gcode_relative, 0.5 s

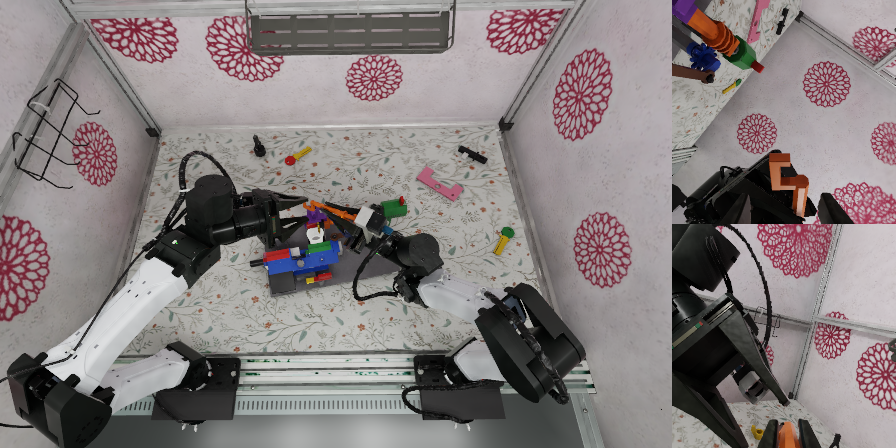R 277 -16 315, 41 85 33, 84 -49 23, 9. L 287 40 296, 41 -84 -35, 62 -3 79, 39. Camera -42 -35 905, 44 1 -90, -1 -100 -2

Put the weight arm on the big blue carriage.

T1 G91 G1 X0.0 Y0.0 Z0.0 A0.0 B0.0 C0.0 S0.0
T2 G91 G1 X5.7 Y-11.9 Z-4.8 A-0.1 B-0.1 C0.2 S40.4
